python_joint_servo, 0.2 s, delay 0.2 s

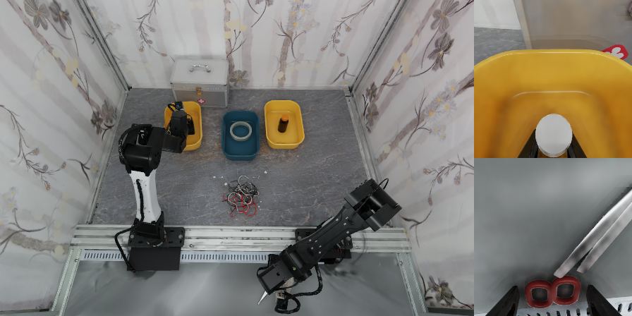R joints 124 80 37 -47 1 -46, -109 -145 16, 1 0 -100, 18 98 0, 66. L joints -10 120 56 32 -14 -8, 511 259 36, 86 9 -51, 10 -99 0, 28. Camera -193 6 963, 48 1 -88, 1 -100 0
right.servo_j([2.169, 1.393, 0.643, -0.815, 0.014, -0.801])
right.gripper.move(0.066)
left.servo_j([-0.171, 2.103, 0.976, 0.561, -0.236, -0.148])
left.gripper.move(0.028)

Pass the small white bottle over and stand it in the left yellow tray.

right.servo_j([2.169, 1.393, 0.644, -0.815, 0.012, -0.801])
right.gripper.move(0.026)
left.servo_j([-0.171, 2.105, 0.976, 0.561, -0.236, -0.148])
left.gripper.move(0.044)
